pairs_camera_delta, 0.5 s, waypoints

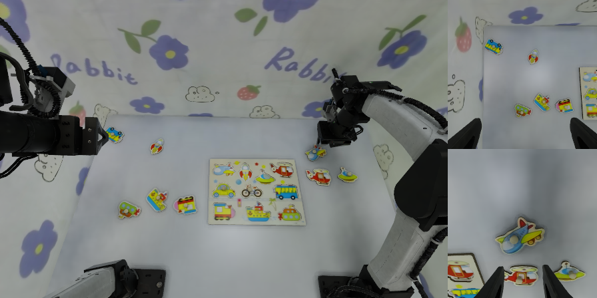R 340 -16 702, 1 46 89, 100 2 -2, 40. L -296 -26 432, 1 -2 100, 100 3 -1, 94. Camera 678, 0 -48 -88

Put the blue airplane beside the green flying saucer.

R: position x=-9 y=+12 z=+19 rotation rx=-2.4 ry=-0.5 rz=+0.2 grip=+1 | L: position x=+0 y=+0 z=+0
